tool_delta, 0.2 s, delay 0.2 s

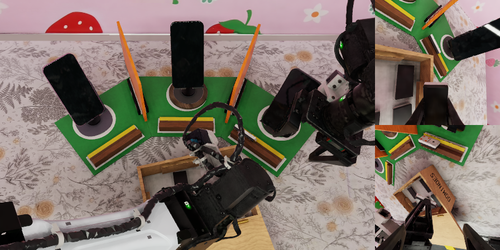R 181 561 313, -44 89 7, 82 44 -38, 76. L 95 648 297, 36 63 69, 77 -62 16, 26. Camera 759, 0 85 53, 100 0 0

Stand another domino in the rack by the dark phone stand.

R496482532503484536501 L512547492466527479493
